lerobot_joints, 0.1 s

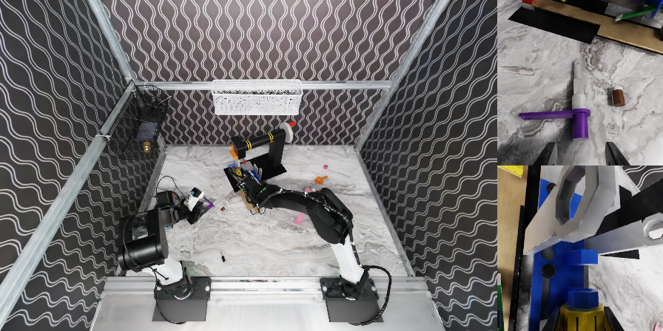R joints 49 125 87 -21 41 1, 412 4 70, 75 -13 -65, 34 -76 55, 31. L joints 18 91 31 0 49 47, 317 273 51, 55 -61 -57, -70 -71 8, 40. Camera -125 62 900, 63 0 -78, 0 -100 0
{"right_j1.pos": 49.1, "right_j2.pos": 124.5, "right_j3.pos": 86.7, "right_j4.pos": -21.3, "right_j5.pos": 40.7, "right_j6.pos": 1.0, "right_grip.pos": 34, "left_j1.pos": 17.6, "left_j2.pos": 90.7, "left_j3.pos": 30.7, "left_j4.pos": 0.5, "left_j5.pos": 48.7, "left_j6.pos": 46.6, "left_grip.pos": 43}

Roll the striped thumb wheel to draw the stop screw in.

{"right_j1.pos": 49.0, "right_j2.pos": 124.7, "right_j3.pos": 87.3, "right_j4.pos": -22.9, "right_j5.pos": 41.1, "right_j6.pos": 1.6, "right_grip.pos": 50, "left_j1.pos": 17.6, "left_j2.pos": 90.7, "left_j3.pos": 30.7, "left_j4.pos": 0.5, "left_j5.pos": 48.7, "left_j6.pos": 46.6, "left_grip.pos": 42}
